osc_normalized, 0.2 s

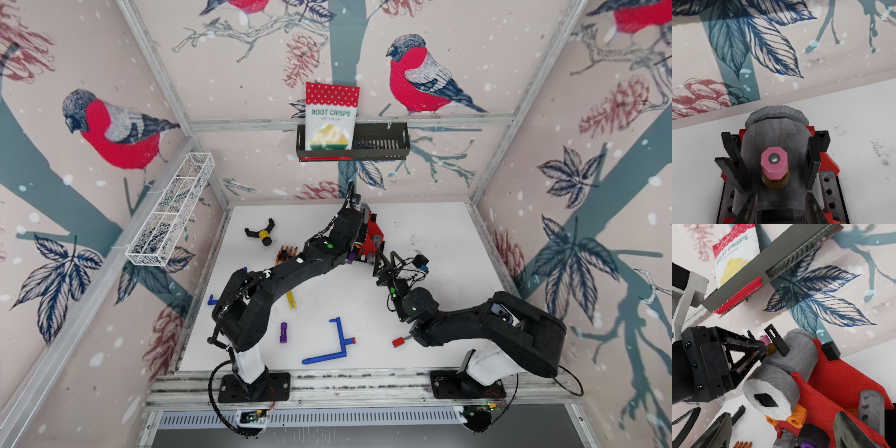R 312 -89 227, 97 22 14, 26 -80 -55, 60. L 442 -3 246, 88 -27 -40, -30 -95 -2, 26. Camera -124 54 897, 64 1 -77, -1 -100 -2

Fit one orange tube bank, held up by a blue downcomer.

[0.000, 0.000, 0.000, 0.000, 0.000, 0.000, -0.30, -0.271, 0.071, 0.025, 0.201, 0.168, -0.205, 0.46]
